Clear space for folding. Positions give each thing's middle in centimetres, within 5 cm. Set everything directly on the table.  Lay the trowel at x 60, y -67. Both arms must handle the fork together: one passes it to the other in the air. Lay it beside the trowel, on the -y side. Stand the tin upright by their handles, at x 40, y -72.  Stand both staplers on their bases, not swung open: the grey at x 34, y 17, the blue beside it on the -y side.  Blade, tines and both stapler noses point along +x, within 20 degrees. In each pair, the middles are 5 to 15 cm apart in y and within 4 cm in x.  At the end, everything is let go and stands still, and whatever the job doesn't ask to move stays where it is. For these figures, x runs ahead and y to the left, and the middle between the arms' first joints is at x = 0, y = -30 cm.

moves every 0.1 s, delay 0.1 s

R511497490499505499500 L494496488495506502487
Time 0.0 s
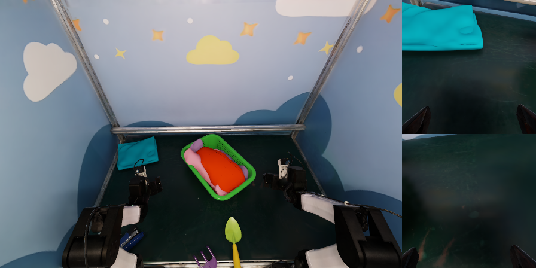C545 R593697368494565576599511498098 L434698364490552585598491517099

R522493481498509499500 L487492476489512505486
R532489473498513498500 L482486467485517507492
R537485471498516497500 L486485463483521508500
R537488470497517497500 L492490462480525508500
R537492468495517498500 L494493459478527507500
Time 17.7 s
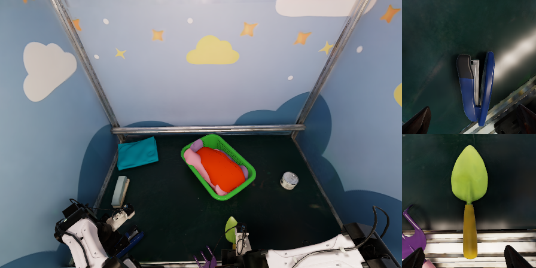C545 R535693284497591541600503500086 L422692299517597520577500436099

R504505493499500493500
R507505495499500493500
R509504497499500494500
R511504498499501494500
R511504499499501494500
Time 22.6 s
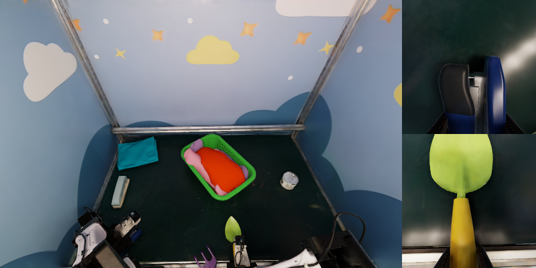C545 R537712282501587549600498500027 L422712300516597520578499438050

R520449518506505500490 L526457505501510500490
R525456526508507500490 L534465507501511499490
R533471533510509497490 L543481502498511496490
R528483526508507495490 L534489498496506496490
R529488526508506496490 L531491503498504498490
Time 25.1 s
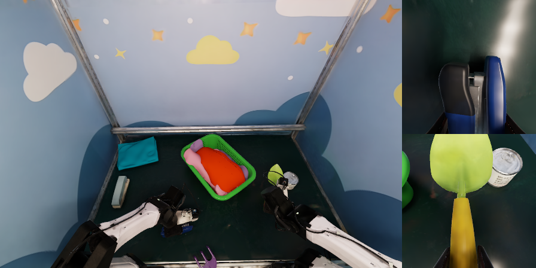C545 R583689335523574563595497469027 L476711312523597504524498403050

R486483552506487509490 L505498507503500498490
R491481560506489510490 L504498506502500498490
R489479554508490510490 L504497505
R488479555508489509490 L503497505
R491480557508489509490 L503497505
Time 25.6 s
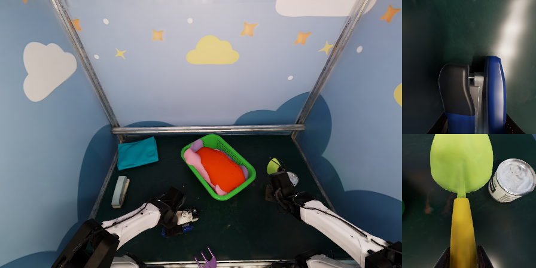C545 R586691348518579559597497475026 L476712312523597505524499403050

R496482562508490508490 L503497504
R495481554509491508490 L503497503
R495483553508490507490 L503497502
R497485555507489507490 L502498502
R502488561506490506490 L502498502
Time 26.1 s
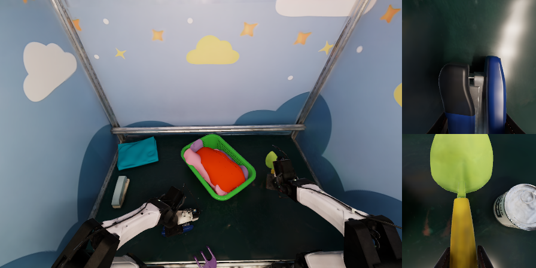C545 R590692361514582556598498479026 L477712313523597505524499403050

R499488552507490506490 L502498502
R500490551507490505490 L502498502
R502492552506489505490 L502498501
R506496558504489505490 L502498501
R503495548505490505490 L502499500
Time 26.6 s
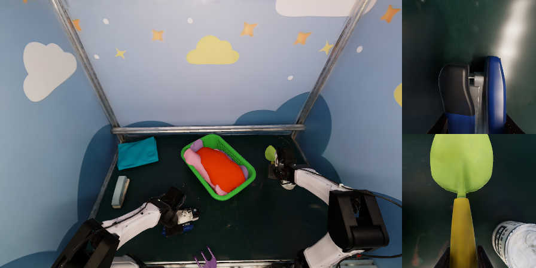C545 R595695375510584553599498484026 L477712313524597506524500403050

R503497545503490505490
R504499545502489504490
R508502552501489504490
R506501543502491504490
R505506538501491504490
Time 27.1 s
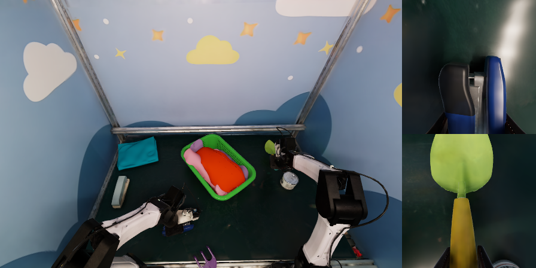C545 R602699390508587549599497490026 L477712313524597506524500403050

R503508537500491505490
R504510540501491505490
R504510536501492505490
R500505526502493505490
R496504521504494505490
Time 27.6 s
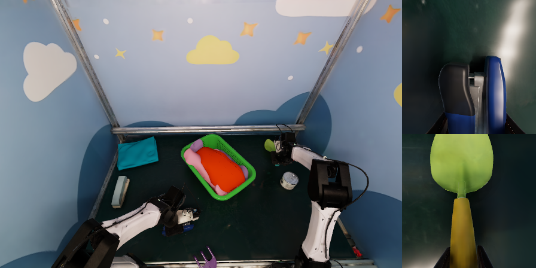C545 R607705399506590544600495496026 L477712313524597506524500403050

R493505518505494505490
R493506518506495505490
R494507519506496505490
R494504521507496505490
R494503522508496505490
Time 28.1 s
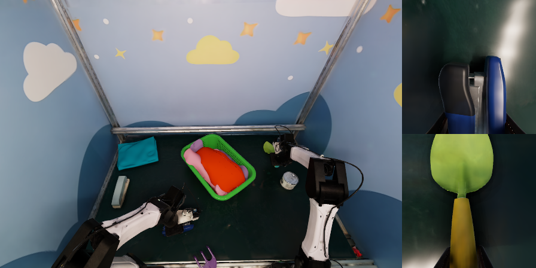C545 R607710400505591541600495498026 L477712313524597506524500403050

R495504521508497506490
R495506520507497506490
R495505519507497506490
R495504517506497505490
R494502516506497505490
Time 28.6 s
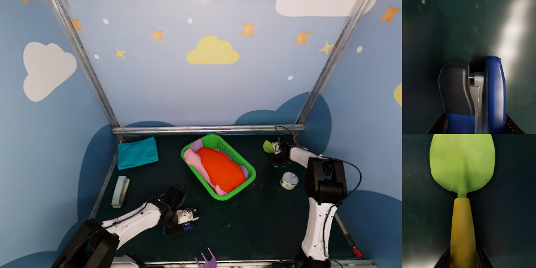C545 R607711401505590543600495499026 L477712313524597506524500403050

R494502515505497505490
R494501514505497505490
R494501514505497505490
R494500513505497505490
R495498510504498504490
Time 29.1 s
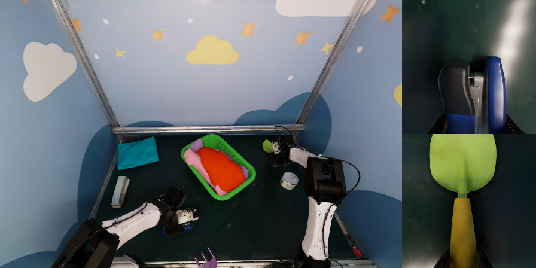C545 R607712403503590544600497499026 L477712313524597506524500403050

R496498508503498503490
R497498505
R498499503
hold
hold
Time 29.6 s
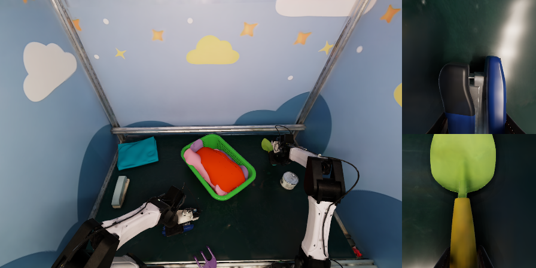C545 R606712405499588547600501501026 L477712313524597506524500403050

hold
hold
R501499499500501499528 L499500500500500500528
R501499499500501499528 L499500500501500500528
R501499499500501499523 L500500500500500500524
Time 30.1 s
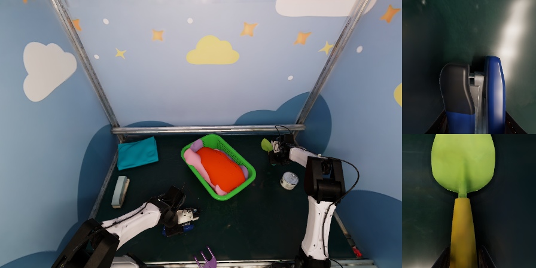C545 R606712406499588547600501502052 L477711314525597506524500403077

L499501498
R501500498 L498501498
R501500498 L498501498
R496478492500497500540 L492478498499499499500
R491456486501494500540 L486456498499497497500
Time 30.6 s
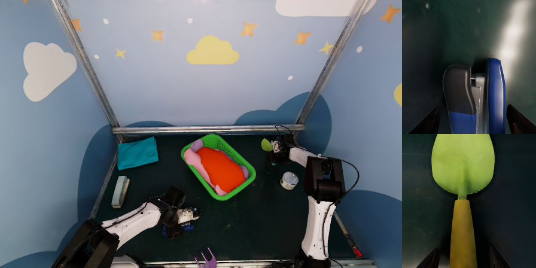C545 R606712406499588547600501502062 L477711314525597506524500403077

R481442476503487500527 L474444501498493492500
R472433469507480501508 L464448498495491489500
R465442466508476502500 L457467491490491488500
R461458466506474503500 L460480486488494486500
R465475472503478502500 L474487485490498487500
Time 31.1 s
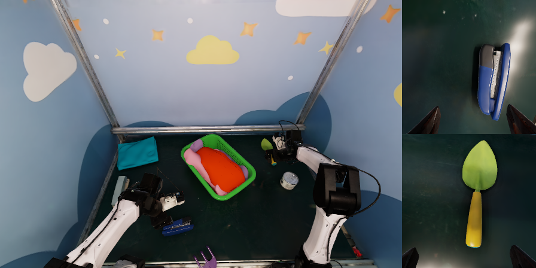C545 R601693398492584553599499516098 L465691319535593514540499409077

R465480472503478503500 L478485488492498485500
R465477470504477503500 L478482492493497483500
R468475472504479503500 L479484495493496484500
R467470473506478503500 L481485494494497484500
R464469471506477503500 L484484493494498484500
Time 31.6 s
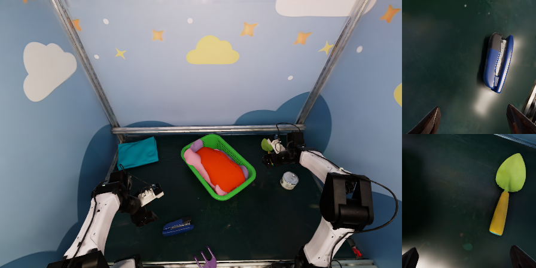C545 R591686389478582553592500539098 L451685320547587515551487415077

R467476471504479503500 L487486493494498485500
R464477468504479502500 L496490492495500488500
R462478467504478502500 L506495490496502491500
R463481465503479501500 L509498489496503493500
R460482465502479500500 L507498491496501494500
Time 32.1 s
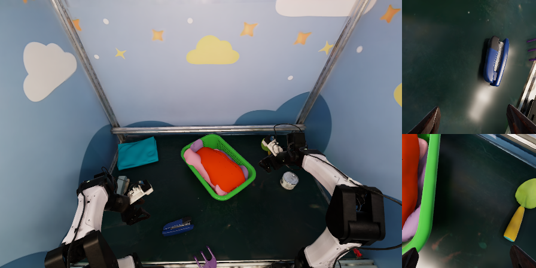C545 R579677380464577552579496561098 L445681320556582515551481416077

R459486464501481499500 L506499492496501495500
R456489462500481498500 L506499493496500495500
R468493469499485499500 L504500494496500496500
R470495470499487497500 L503501496497500497500
R469498469499488496500 L501501497
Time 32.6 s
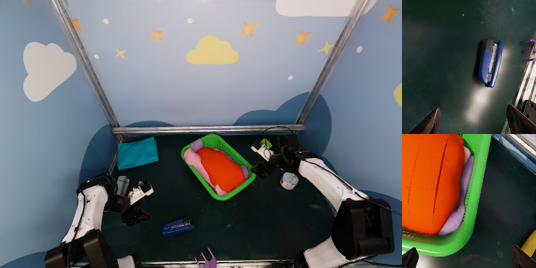C545 R567673371457577547566491574098 L446681319559580513550477417077

R463499465499487494500
R469498470499489495500
R473497472499490494500
R474499471499491493500
R469499467499490492500
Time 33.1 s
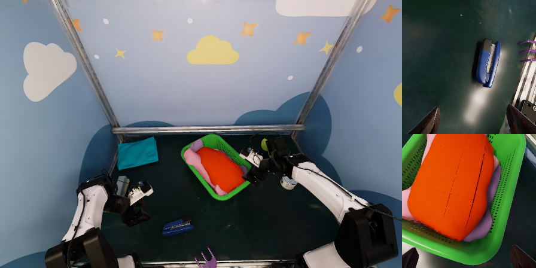C545 R553672362455579541554487584098 L446681318560579512550475417077

R475498471499491493500
R477498472499492493500
R477498472499492492500
R471496470500490492500
R475494475500492494500
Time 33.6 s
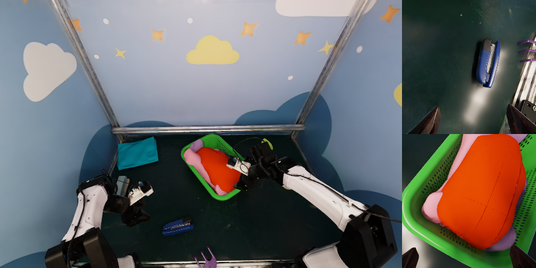C545 R540673352457583534539483591098 L446681318560579512550475417077

R476491478501493494500
R475491479501493494500
R469493475500491492500
R475496478499493493500
R477501479498494493500
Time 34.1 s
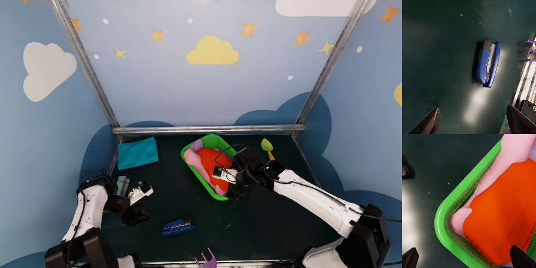C545 R525670342457586530521478595098 L446681318560579512550475417077

R477503478498494493500
R471502475498492493500
R476501479498493494500
R478506481497493497500
R477511481495493500500
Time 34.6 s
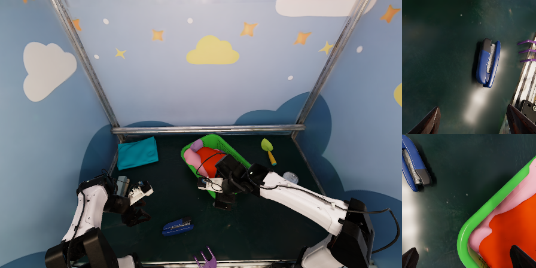C545 R514672334460588524508477597098 L446681318560579512550475417077

R471516478494491502500
R471512480495492504500
R469515481493491508500
R468518481492491511500
R466525479490489512500
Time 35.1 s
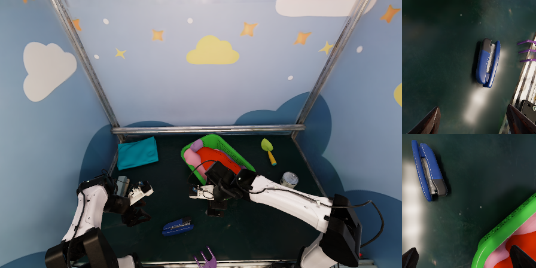C545 R506677328456588517500481598098 L446681318560579512550475417077

R464530476489488512500
R461528475488487514500
R462523476489488515500
R471514481492490512500
R474510482493491511500
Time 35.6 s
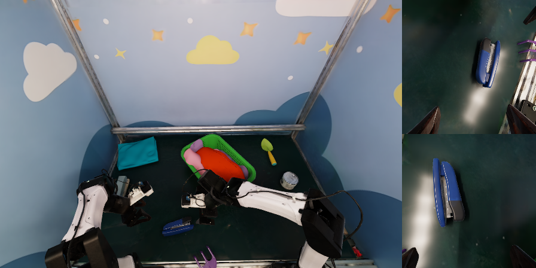C545 R495689322445583501490492599098 L446681318560579512550475417077

R477508483493492510500
R479511483493492509500
R483513483493493507500
R486511484493494506500
R488507485494494505500
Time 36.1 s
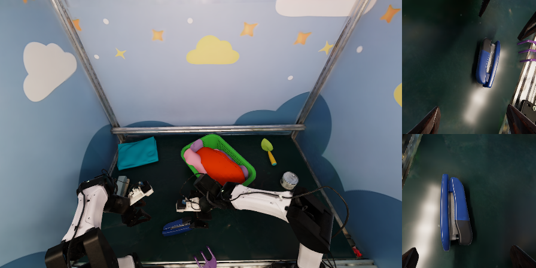C545 R487693319437578493484496599098 L446681318560579512550475417077

R489506486494495505500
R490507486494495504500
R491507486494495504500
R494506487495496503500
R495505487495496502500
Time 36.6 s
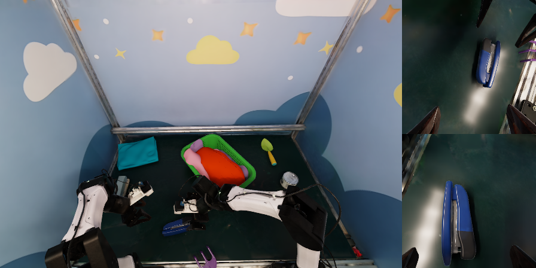C545 R484695317434575489480497598098 L446681318560579512550475417077

R496505488495497502500
R497505488495497501500
R498505489495497501500
R499504489495497501500
R499504489496498501500
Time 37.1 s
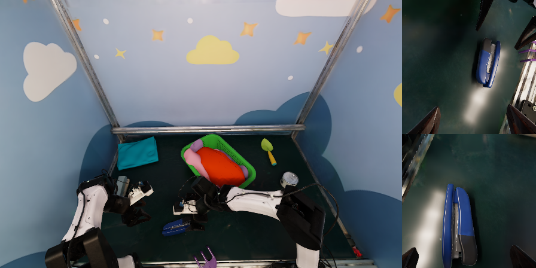C545 R483696317433573488479498598098 L446681318560579512550475417077

R500504490496498500500
R500504491496498500500
R500502494497498500500
R500501497
hold
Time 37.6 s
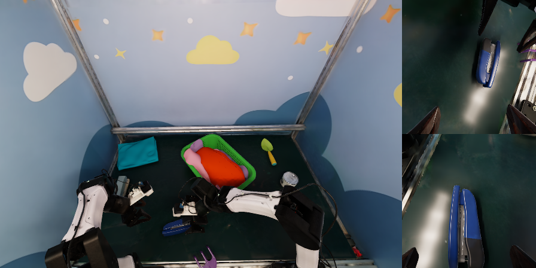C545 R483697314433572484477501597098 L446681318560579512550475417077

hold
hold
hold
R495512499500499499500
R490522499500497499500
R486527498501496500500
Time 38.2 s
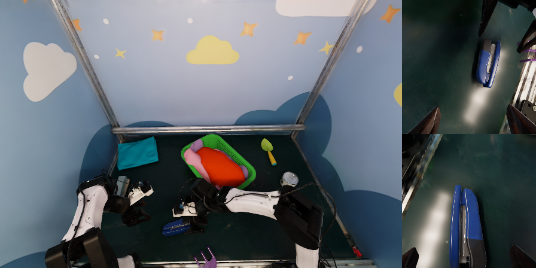C545 R482700313435573482477504597098 L446681318560579512550475417077

R484520500502496502500
R482507503504496505500
R482497506505497506500
R483496506505497506500
R485497505504497505500
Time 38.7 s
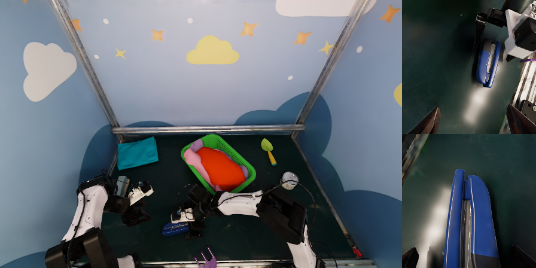C545 R480710312437575479474506596098 L446681318560579512550475417077

R486500504503497505500
R487500504503497504500
R488500504503497504500
R488500503503497504500
R490500502503497503500
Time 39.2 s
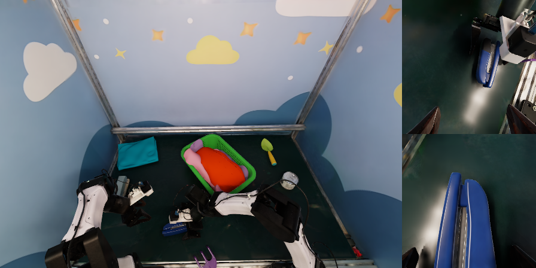C545 R477712312436573478472505596098 L446681318560579512550475417077

R493500502503498502500
R495500502502499501500
R496499502
R496499502
R496499502
R497499501
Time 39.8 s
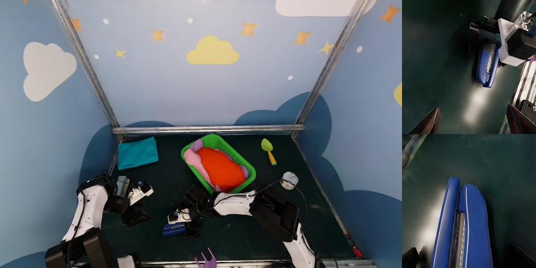C545 R476712312435573478471504596098 L446681318560579512550475417077

R498499501502499501460
R499499502502499501460
R499499502501500501460
R499499502501500501460
R499499502501501500460
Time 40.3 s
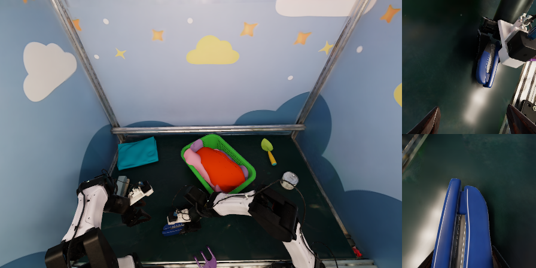C545 R476712312435573477470503595050 L446681318560579512550475417077

R499499502501500500460
R500499502501500500460
R499499502
R500499502
R500499502
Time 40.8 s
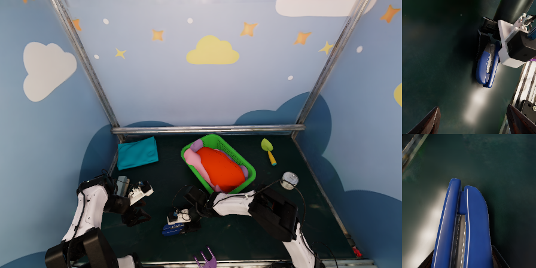C545 R476712312435573478469502595050 L446681318560579512550475417077

R500499501
R500499502
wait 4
R503484501503500502490
R505469502506499503490
R508455503509498505490
R507454502508498505490
R505452500512496509490
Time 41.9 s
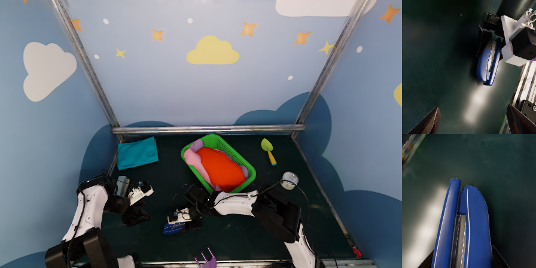C545 R477707313436574481469497595050 L446681318560579512550475417077

R504458499515494511490
R506466499520493512490
R503467501523492515490
R499464502526491518490 L509494496500498498500
R494460503528491520490 L518488491499496496500
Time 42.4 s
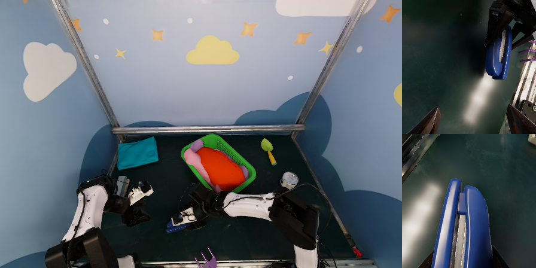C545 R482701314432573490463478590050 L446681318560579512550475417077

R492456503529490521490 L529481486499495493500
R491455503529490522490 L538473483499493491500
R490458503524492519490 L533476486499494490500
R491458503524493519490 L534476485497492488500
R491458503524493519490 L534477485496492488500
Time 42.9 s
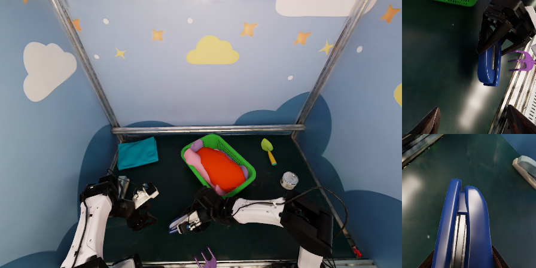C545 R482697314425566500458453578050 L455676313561578515553474419077

R493460502521494518490 L532479486497493489500
R492458502522493519490 L530478488498494489500
R492457502522493519490 L525481490497493489500
R493457501521494519490 L524483491497494490500
R493459501517495517490 L518486495499496492500
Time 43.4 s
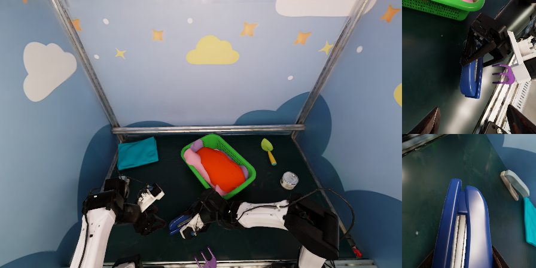C545 R483694314419558505458435563050 L464670308566573518556467424077

R493456502519495518490 L512489499500497493500
R494455501521494519490 L508492502501498495500
R495456501521494519490 L506493502502500495500
R495456501521494519490 L506494502503501496500
R495455502521494519490 L506494502503501496500
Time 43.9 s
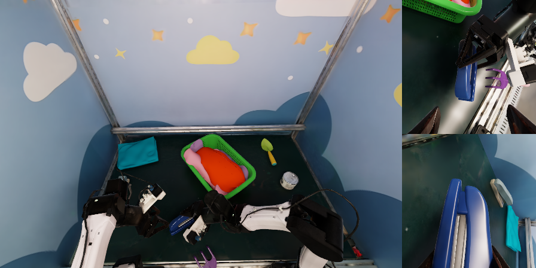C545 R483691314413549509460421547050 L467668307568571518558462428077

R496453502521494520490 L505495501503501497500
R496455501518495519490 L504496501503501498500
R496455499516495518490 L502497500
R496456499514495517490
R496458499512496516490
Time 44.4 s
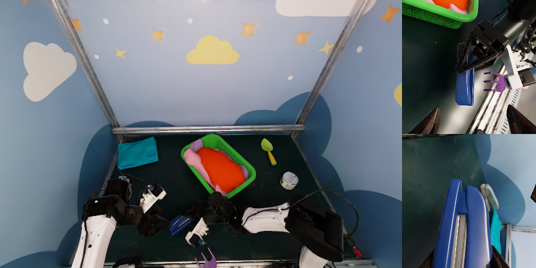C545 R482689315410542511463413534050 L468667307570569519557463426077

R497460499509497515490
R498463499507497514490
R498464498506498513490
R499465498506498512490
R499466499505498512490
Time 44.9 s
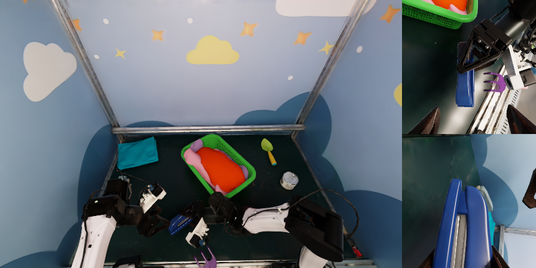C545 R482687315408539511466411530050 L468667307570569519556463426077

R498468499505498511490
R496475501504499510490
R497485501503500506490
R499493501501500503490
R500498501
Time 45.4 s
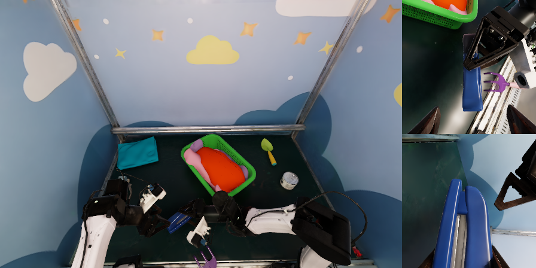C545 R481679314405529510474407525050 L468667307570569519556463426077

hold
hold
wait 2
L509512502
L517522503499499500500
L520527504
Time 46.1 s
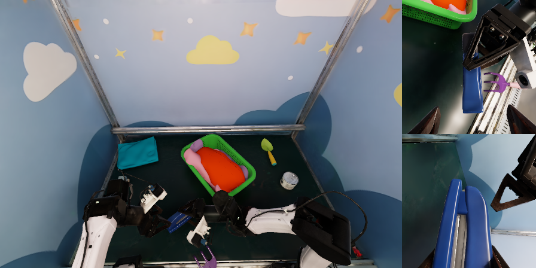C545 R481678314405529510475407525050 L470669306571568518555463425077

L516522510500495501500
L509515515502493502500
L507512516503493502500
L505510515503494502500
L505510513502495502500
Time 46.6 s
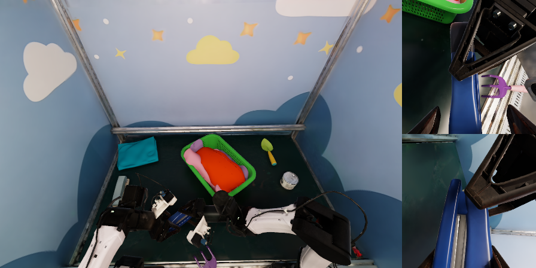C545 R481678314405529510475407525050 L477677306571568516554460426077

L504509512502495502500
L504508511503495502500
L503507511503496502500
L503506511503496502500
L503506511503496502500
